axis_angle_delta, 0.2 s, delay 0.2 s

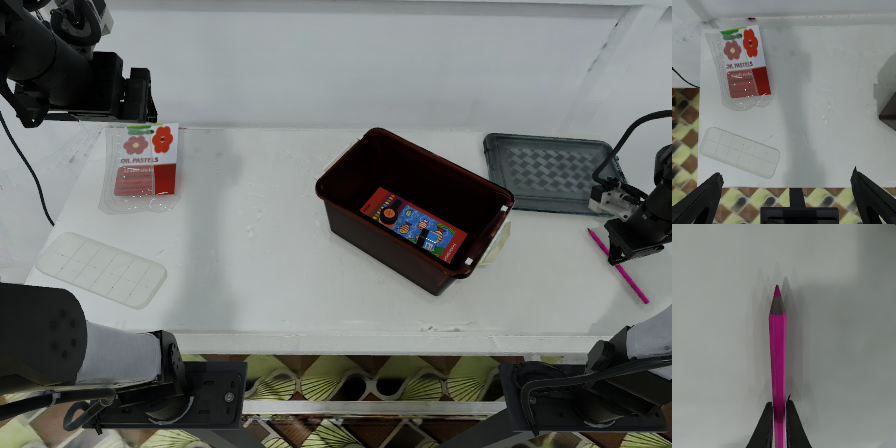R 246 -452 19, -5 -4 -100, 26 -97 2, 8. L 267 350 321, 48 0 -88, -2 -100 -1, 92. Camera -130 75 654, 58 -1 -82, 0 -100 2

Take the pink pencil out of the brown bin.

right position: 0.7 0.4 0.3; rotation: 0.70 -0.69 0.18 2.8; gripper: 3.2
left position: 0.0 0.0 0.0
